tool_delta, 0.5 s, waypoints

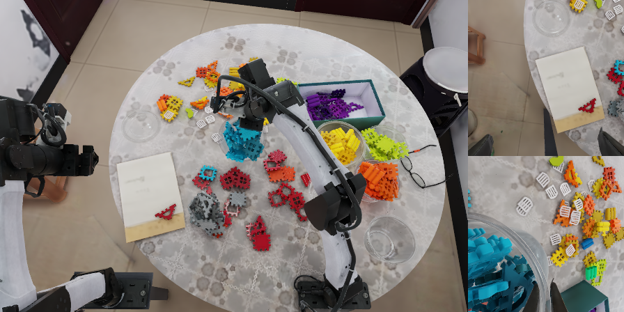R 46 708 482, -24 88 42, 14 -40 91, 8. L -354 613 292, 2 89 45, 100 -2 -1, 92. Camera 927, 2 90 44, 100 -2 0

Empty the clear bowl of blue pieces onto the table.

R526489527469471461492 L500500500500500500500
